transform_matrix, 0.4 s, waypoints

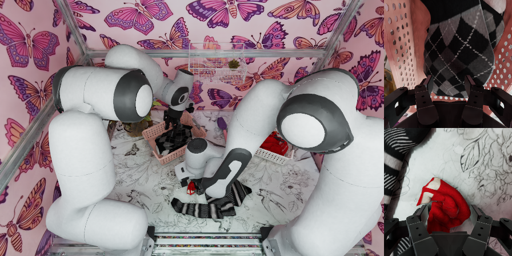R 243 47 15, 0 0 -100, 94 34 0, 65. L 501 182 103, -22 27 -94, -77 -63 0, 50. Camera -136 61 890, 64 1 -77, 1 -100 0
right matrix: -0.339 0.941 -0.001 0.243 0.941 0.339 0.002 0.047 0.002 -0.001 -1.000 0.015; gripper: 0.065
left matrix: 0.593 -0.774 -0.224 0.501 -0.724 -0.633 0.274 0.182 -0.354 -0.001 -0.935 0.103; gripper: 0.050

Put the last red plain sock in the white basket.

right matrix: -0.339 0.941 0.003 0.243 0.941 0.339 0.001 0.046 0.000 0.003 -1.000 0.025; gripper: 0.005
left matrix: 0.592 -0.773 -0.226 0.501 -0.723 -0.634 0.274 0.182 -0.355 0.001 -0.935 0.103
